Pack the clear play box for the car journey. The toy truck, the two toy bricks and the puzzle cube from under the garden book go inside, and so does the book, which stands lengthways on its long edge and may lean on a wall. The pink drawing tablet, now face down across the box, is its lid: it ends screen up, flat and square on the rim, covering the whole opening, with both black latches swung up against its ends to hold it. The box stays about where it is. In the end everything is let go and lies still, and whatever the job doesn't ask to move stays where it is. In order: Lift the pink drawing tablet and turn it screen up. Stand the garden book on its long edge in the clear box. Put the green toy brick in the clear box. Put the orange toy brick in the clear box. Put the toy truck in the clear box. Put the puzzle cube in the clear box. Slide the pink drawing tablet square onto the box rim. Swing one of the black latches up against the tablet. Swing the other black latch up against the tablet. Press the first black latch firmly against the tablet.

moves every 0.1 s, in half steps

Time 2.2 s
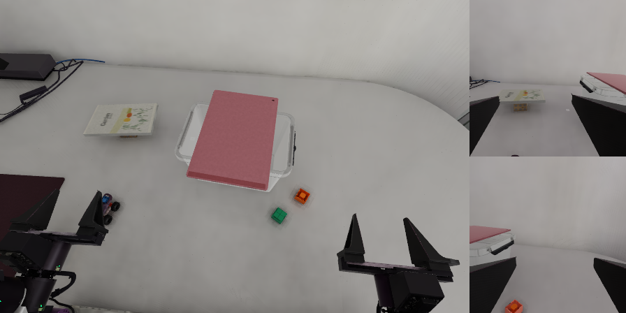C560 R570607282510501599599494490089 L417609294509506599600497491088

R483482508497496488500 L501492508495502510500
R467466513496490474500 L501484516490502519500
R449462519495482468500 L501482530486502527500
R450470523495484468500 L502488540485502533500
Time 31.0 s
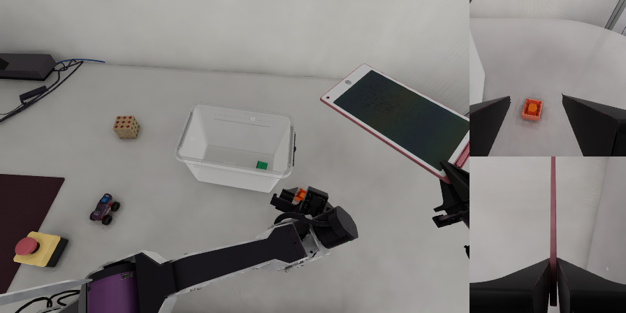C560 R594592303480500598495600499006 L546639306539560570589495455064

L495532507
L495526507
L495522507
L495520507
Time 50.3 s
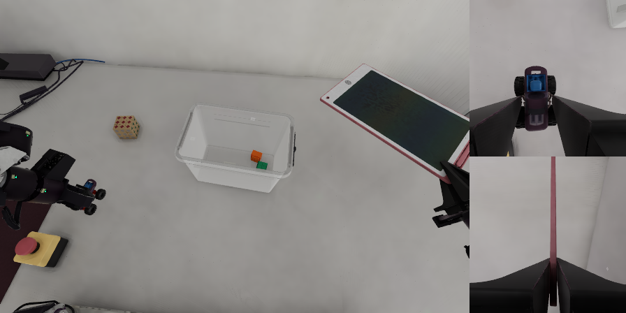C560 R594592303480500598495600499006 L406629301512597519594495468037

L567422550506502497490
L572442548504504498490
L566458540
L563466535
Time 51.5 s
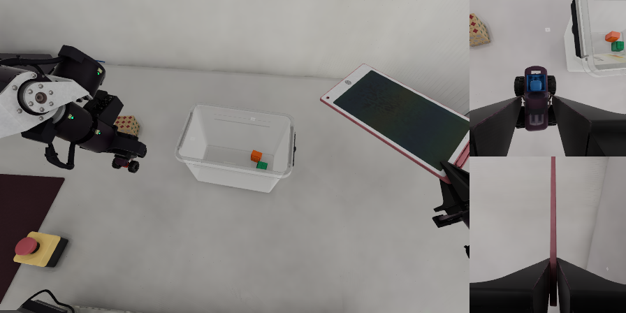C560 R594592303480500598495600499006 L437607318510597522596496471037

L546482522
L548486520500500502490
L556486523500496502490
L575480530502498502490
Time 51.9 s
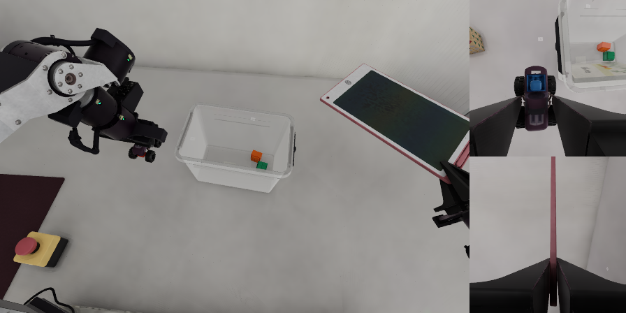C560 R594592303480500598495600499006 L446603322508597523596498474037

L550488522
L550496520500500502490
L560498521500496502490
L579496525502498502490
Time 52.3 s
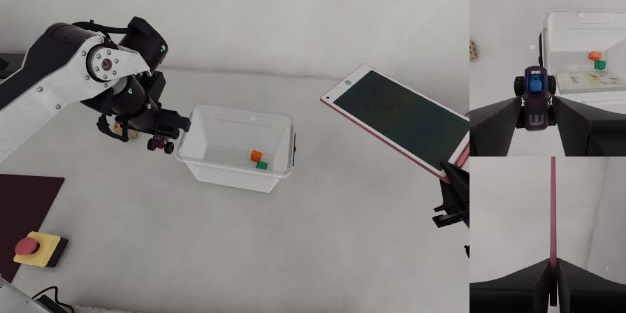C560 R594592303480500598495600499006 L457600326507597523597499476037

L554502517
L550514518500500500490
L558520521502496500490
L572522524
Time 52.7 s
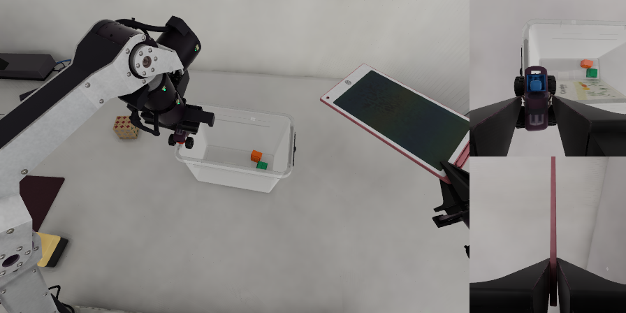C560 R594592303480500598495600499006 L468601330506597525598500478037

L551520514
L545530514500500502490
L548540518502496500490
L560546521
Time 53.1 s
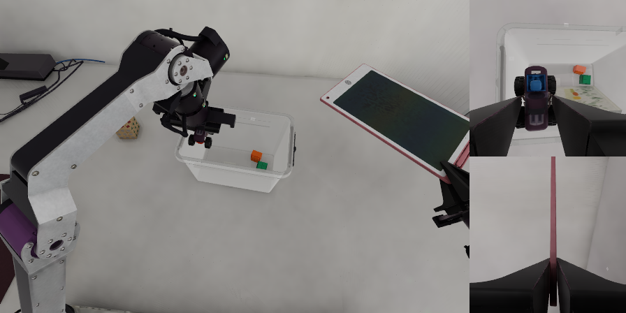C560 R594592303480500598495600499006 L479607334506596526598500479037

L543538512
L537542513502498502490
L539550515
L548560516
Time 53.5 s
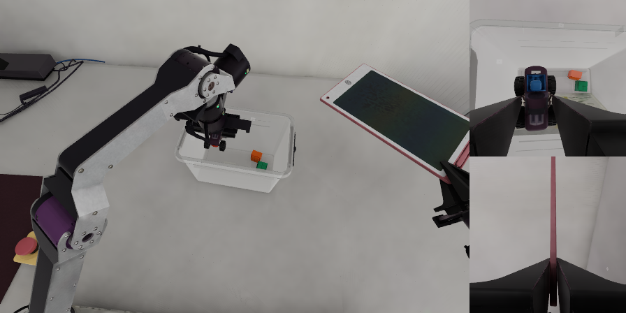C560 R594592303480500598495600499006 L487615337505596528598500480037

L533546507
L531548507500500500490
L535552511504498498490
L539566513
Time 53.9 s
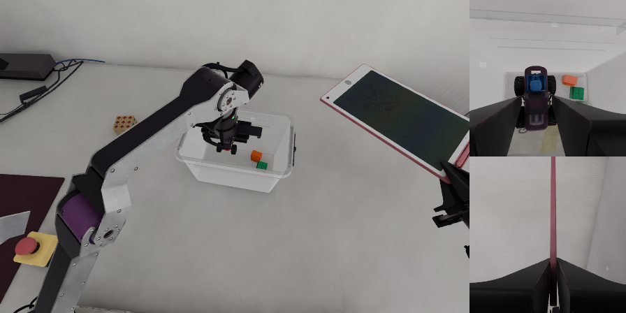C560 R594592303480500598495600499006 L494624339507595530598499480037

L526554502
L522558500498500500490
L527560506504498496490
L529562505
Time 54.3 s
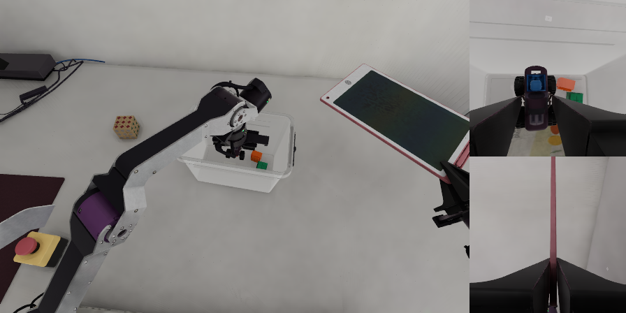C560 R594592303480500598495600499006 L499634340508595531598498481037

L520564498
L512556499
L506546499
L506534499502500500490
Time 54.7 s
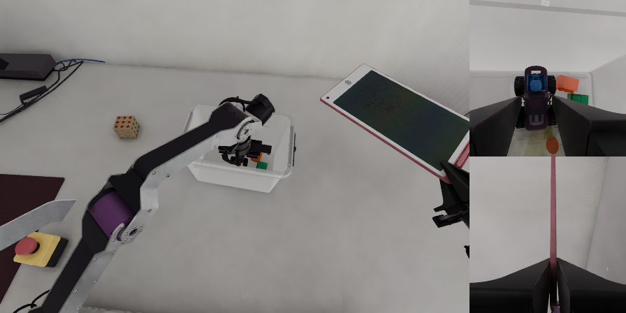C560 R594592303480500598495600499006 L502644341508595530598498480037

L504522500
L502520496
L500516498
L500516500
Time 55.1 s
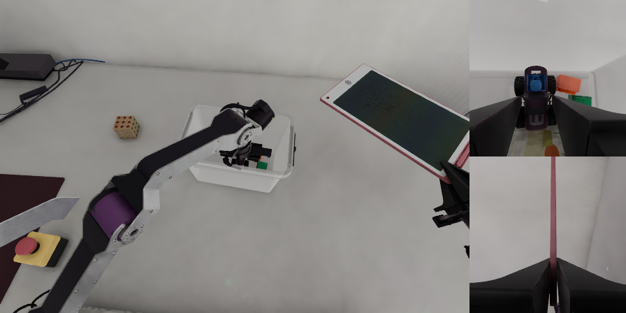C560 R594592303480500598495600499006 L502647341508595531598498480037

L500518496
L502518498
L500518498
L500512498500498500514
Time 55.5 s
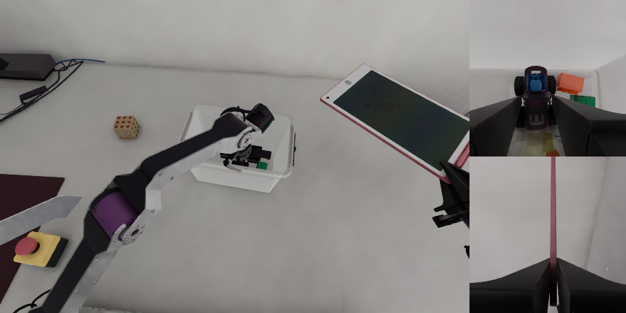C560 R594592303480500598495600499006 L502650341508595531598498480037

L500508498500498500511
L500502500500500500508
hold
hold
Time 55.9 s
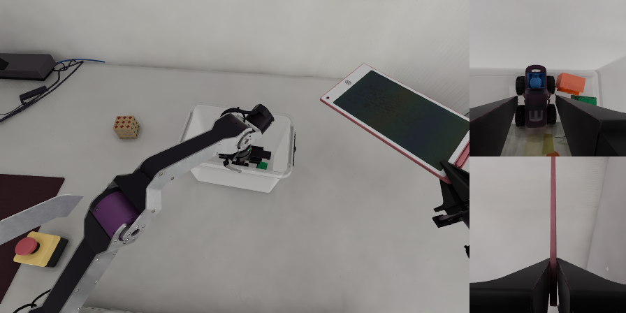C560 R594592303480500598495600499006 L502651341508595531598498481046

L500504498
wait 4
L498470500
L494438503
L483402510506496499500
L473380514510494497500
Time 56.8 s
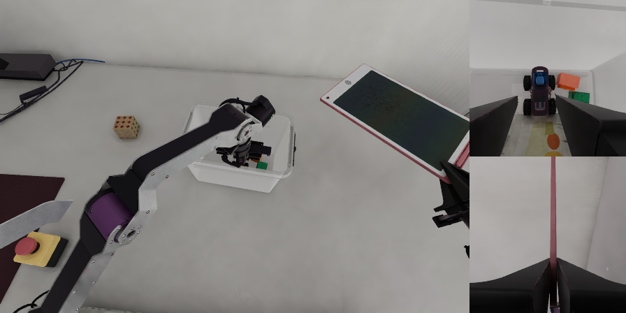C560 R594592303480500598495600499006 L501643339506595530598499481046

L455378518510494497500
L442382521510492497500
L430392524510492499500
L426398525508494499500
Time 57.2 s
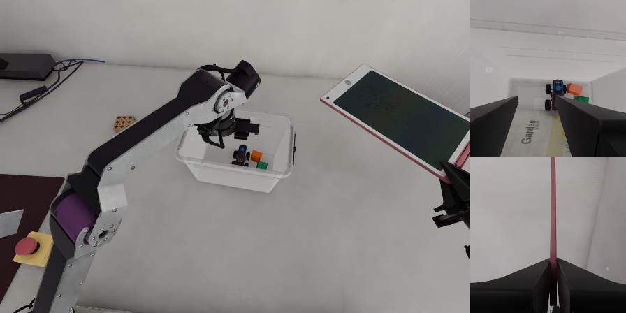C560 R594592303480500598495600499006 L489621342505593535599500485046

L414410530506494497500
L407422534506494495500
L411448534502494496500
L418468531
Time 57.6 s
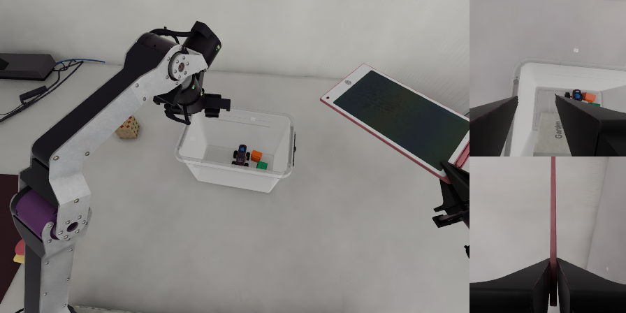C560 R594592303480500598495600499006 L473608348505592538599499488046

L427480533
L454490520
L451498518498498498500
L444502523496500498500
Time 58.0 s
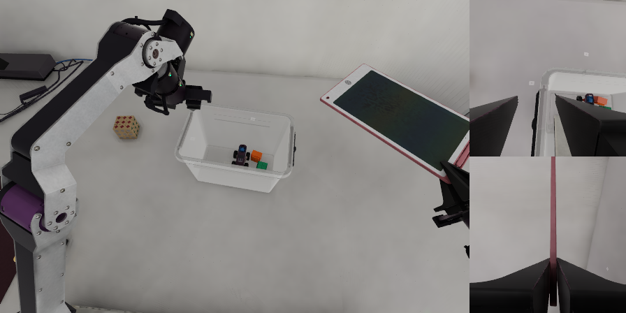C560 R594592303480500598495600499006 L463607353506593536599499488046

L428504530496498498500
L448502523
L450508521496496498500
L446514521
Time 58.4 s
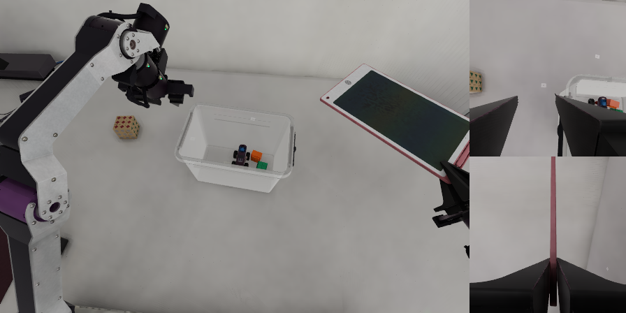C560 R594592303480500598495600499006 L453608357506594534599498488046

L430518528496498496500
L448514521
L449518519496496498500
L445520519
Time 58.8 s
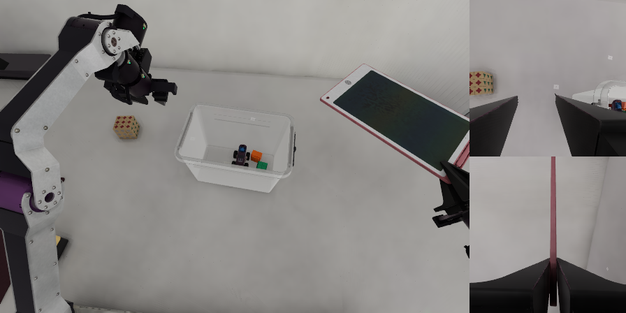C560 R594592303480500598495600499006 L442612361507594532599496489046

L432526524496498498500
L447520517
L453526514496496500540
L449528515496498500540
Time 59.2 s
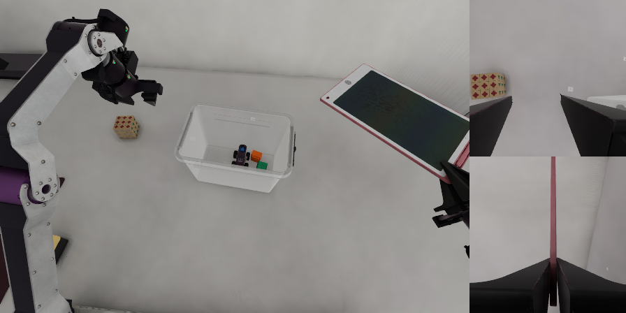C560 R594592303480500598495600499006 L432616364507595530599496491069

L437534518494496499528
L449526515496496500509
L451528512496496500500
L447530513496496500500
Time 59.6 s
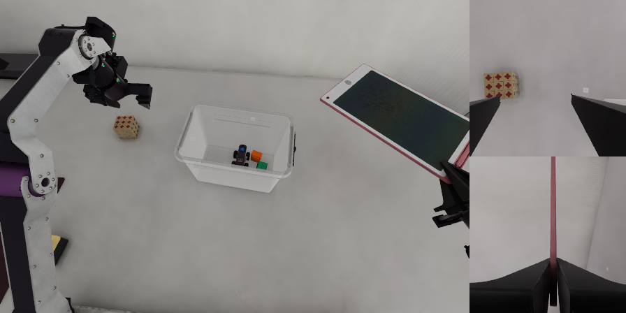C560 R594592303480500598495600499006 L422621366506596527600496493087

L435534516496494500500
L451526510498494500500
L455530508498494500500
L455534508498496500500
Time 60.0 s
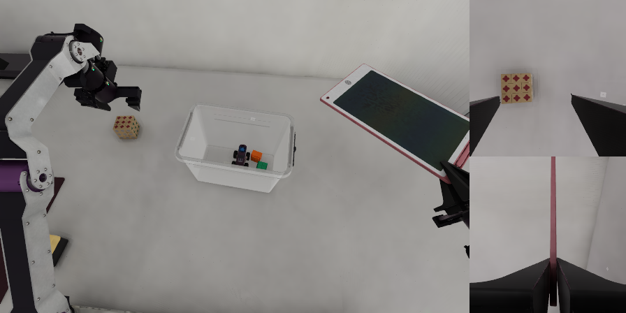C560 R594592303480500598495600499006 L413626368504596526600497497087

L451536508496496500500
L454534504496494500500
L470532505
L482528506
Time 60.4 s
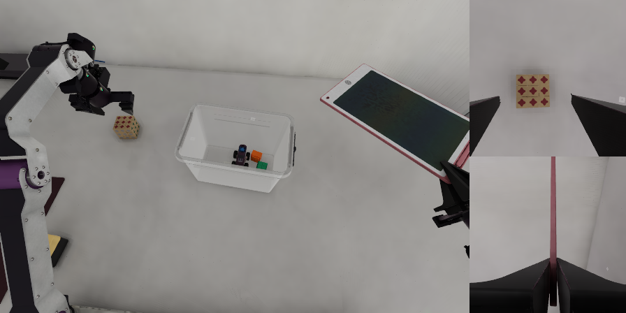C560 R594592303480500598495600499006 L405633369503597525600497500087

L488528501498498500500
L490524501
L490520501
L490518501
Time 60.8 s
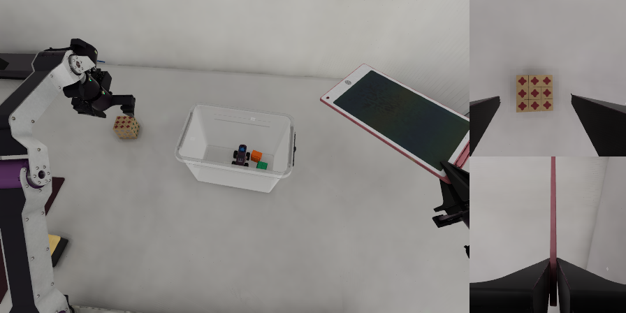C560 R594592303480500598495600499006 L404636370503597525600497500087

L490516501
L490516501
L490516501
L492512501
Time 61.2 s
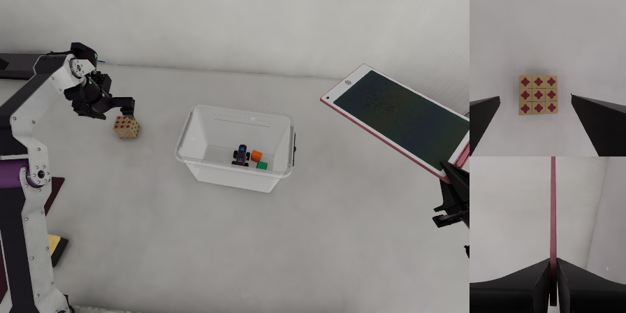C560 R594592303480500598495600499006 L403638370502597525600497500087

L496506500
hold
hold
hold
L498518502
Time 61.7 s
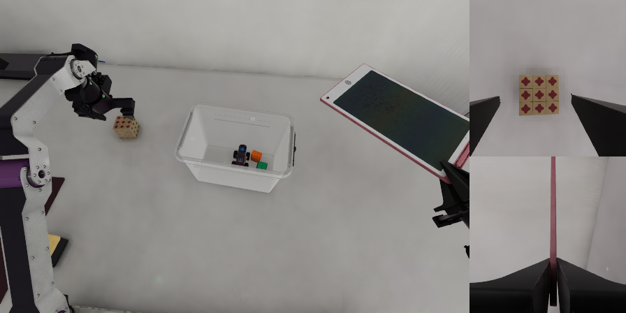C560 R594592303480500598495600499006 L403639370502597525600497500087

L500534504
L502546502
L504552502
L504550502
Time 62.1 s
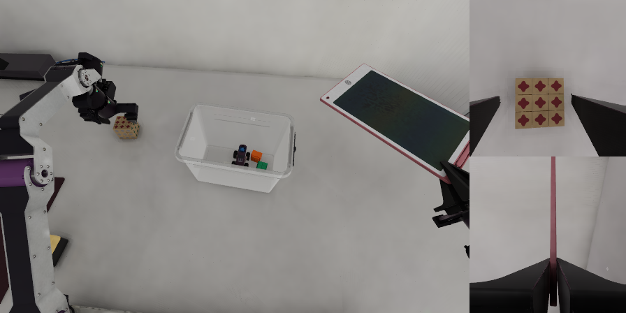C560 R594592303480500598495600499006 L403646371502597525600497500087

L504548502498498498500
L502530500496498498460
L502514500498500500460
L502502502500500500460
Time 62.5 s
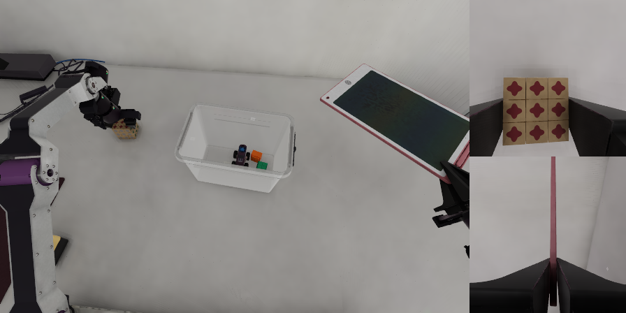C560 R594592303480500598495600499006 L403652371503597523600497500058

L502498502500500500460
L500498502500500500460
L500496502502500500460
L500474502
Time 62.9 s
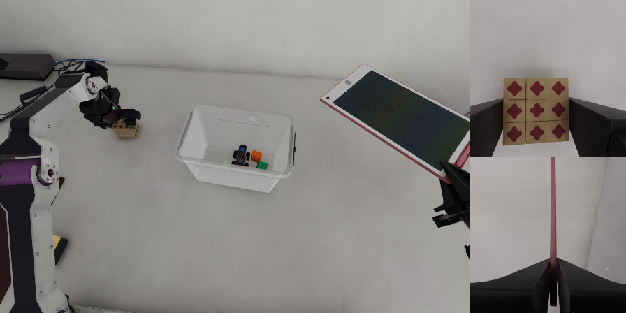C560 R594592303480500598495600499006 L403652372503597523600497500058

L500452500
L500432504
L501420508
L499418508
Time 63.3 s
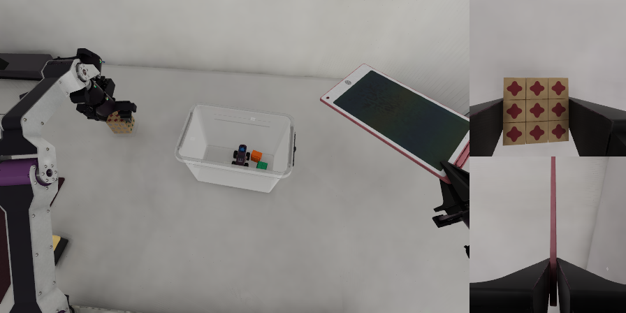C560 R594592303480500598495600499006 L403641371503598522600497500058

L501422508
L499452508
L499480508
hold
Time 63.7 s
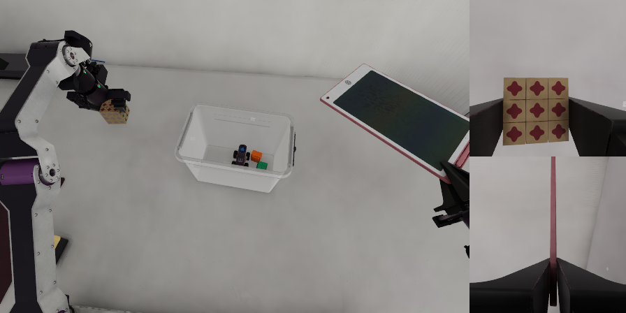C560 R594592303480500598495600499006 L403633372503597524600497500058

L500506500
hold
L500496502
hold
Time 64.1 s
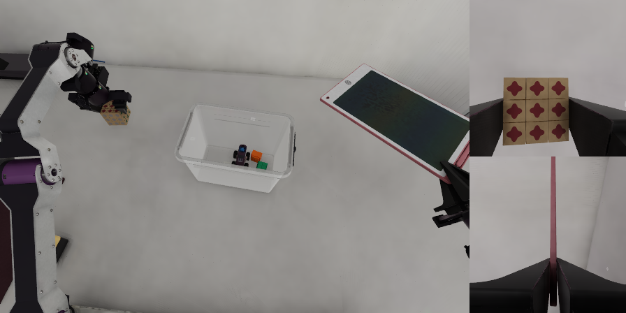C560 R594592303480500598495600499006 L403634372503597524600497500058

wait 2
L506476497
L512456497
L532444493508498501490
L547448488510498501490
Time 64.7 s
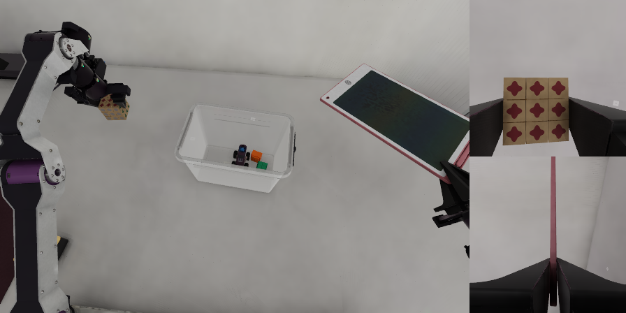C560 R594592303480500598495600499006 L406626371503597526600497501058

L561458460504500502490
L562460454506500501490
L541474464
L541474468
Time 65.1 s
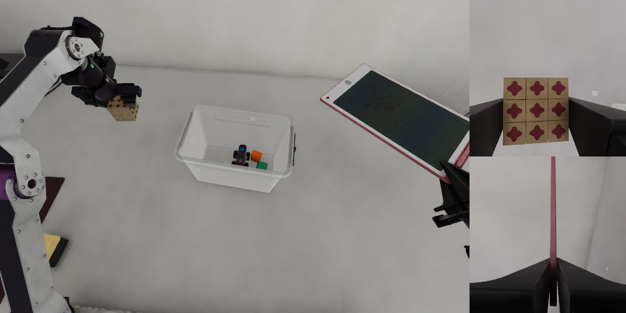C560 R594592303480500598495600499006 L417620365503596528600497500058

L548472474504498502490
L558468471
L582452473504500502490
L590440476
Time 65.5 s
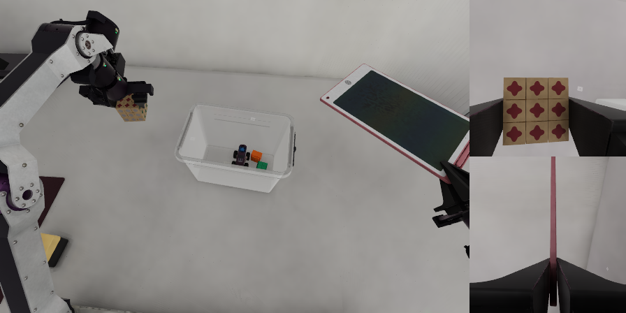C560 R594592303480500598495600499006 L426615360501595530600498504058

L587444480
L577454483506502501490
L569466482
L566476478504500502490
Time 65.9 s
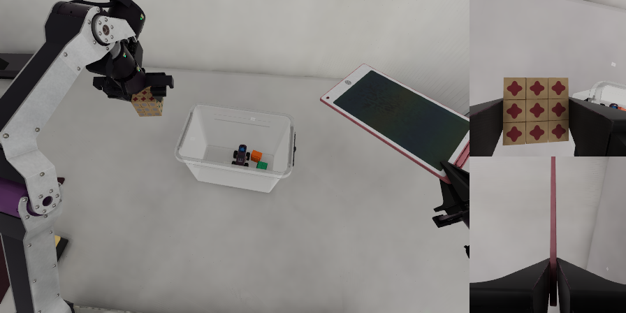C560 R594592303480500598495600499006 L442604355500595532600499503058

L568480476
L572482470504500502490
L572484470
L574488471506500501490
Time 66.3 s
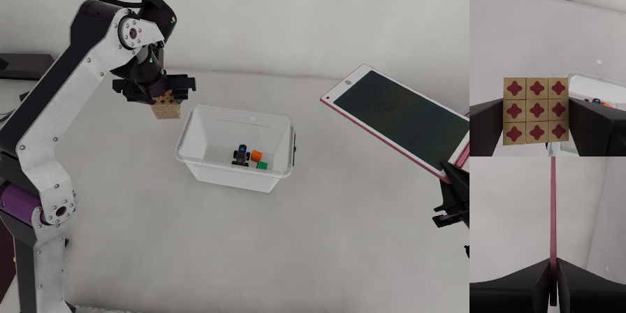C560 R594592303480500598495600499006 L455601350499594535600499505058

L572494472
L574504473504500502490
L574510475
L568516478502500504490
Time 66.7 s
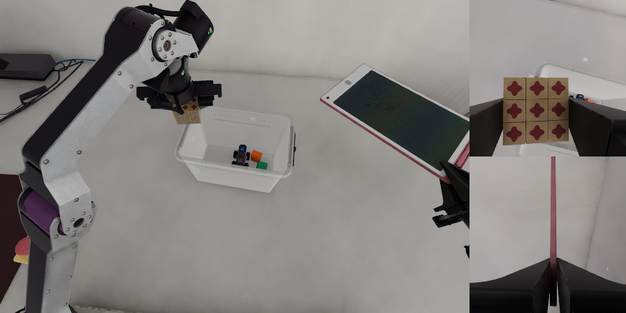C560 R594592303480500598495600499006 L469600345498592538600499506058

L563532482501500506490
L561546487501498506490
L543542490
L532552495497498506490
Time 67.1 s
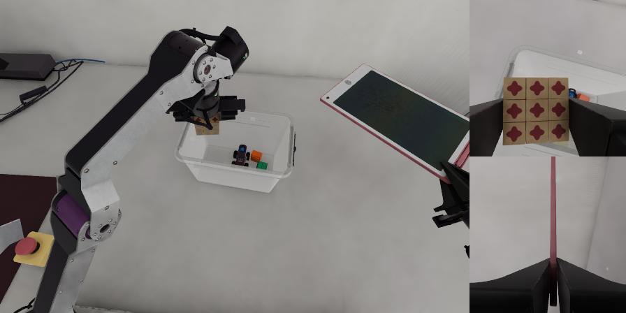C560 R594592303480500598495600499006 L481607341495592538600503507058

L524564502497494506490
L520568504497494506490
L514578503495496508490
L512584503495496508490
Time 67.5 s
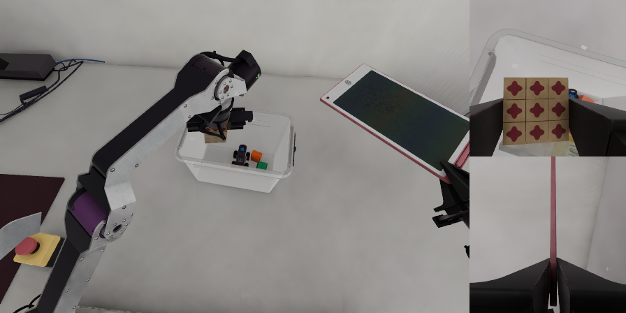C560 R594592303480500598495600499006 L484618342491593537599506511058

L508586505495494510490
L505586508495494510490
L507586507495494508490
L505580506495494507490
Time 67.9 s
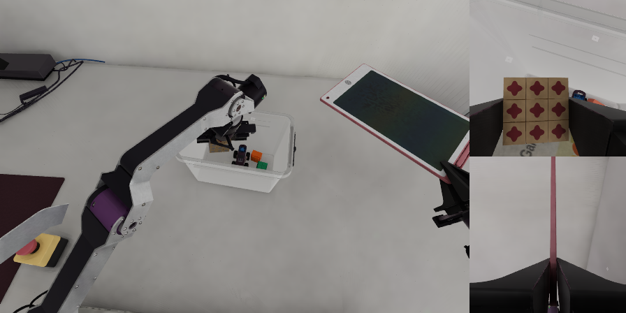C560 R594592303480500598495600499006 L486630343486593534599510514058

L502568504496496504490
L500554502
L498544500
L496536500498498504490
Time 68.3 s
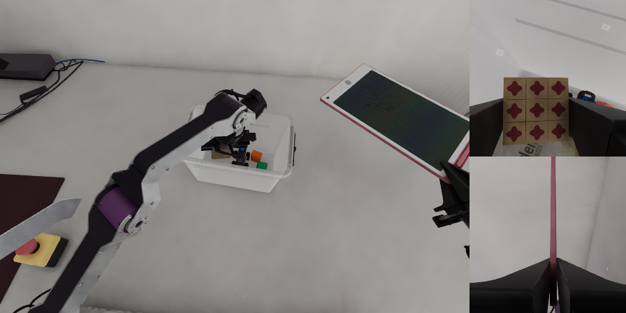C560 R594592303480500598495600499006 L487642344484593533598512515058

L496524500
L498520500
L498518500
L498520500
